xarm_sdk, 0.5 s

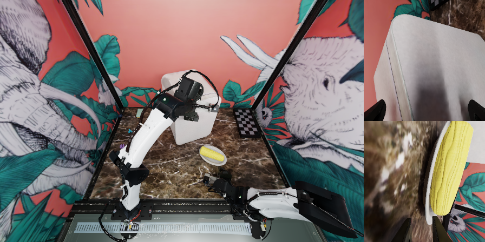R 201 -174 28, 88 2 -48, 47 3 88, 22. L 399 -18 370, 68 -43 -59, -62 10 -78, 96. Camera -50 62 790, 64 -1 -77, 0 -100 1
right.set_servo_cartesian([201.4, -173.6, 27.7, 118.4, 1.1, 91.6])
right.set_gripper_position(192)
left.set_servo_cartesian([399.4, -18.3, 370.2, -127.2, -11.7, -113.8])
left.set_gripper_position(850)

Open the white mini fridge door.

right.set_servo_cartesian([215.6, -173.8, 25.8, 118.6, 1.0, 91.6])
right.set_gripper_position(188)
left.set_servo_cartesian([398.8, -18.3, 362.5, -127.5, -11.6, -113.4])
